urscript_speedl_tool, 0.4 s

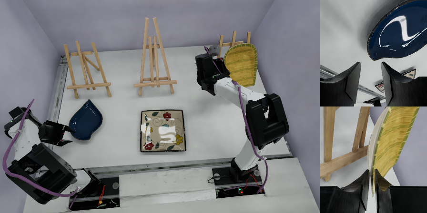R 304 717 559, 66 30 68, 67 -65 -36, 8. L -409 804 274, 9 96 25, 27 -27 93, 36. Camera 884, -1 88 47, 100 1 0

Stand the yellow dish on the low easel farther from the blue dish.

speedl(in_tool([0.066, -0.009, 0.055, -0.06, 0.09, 0.31]), a=5) # right
rq_move(255) # right
speedl(in_tool([0.000, 0.000, 0.000, 0.00, 0.00, 0.00]), a=5) # left
rq_move(158) # left
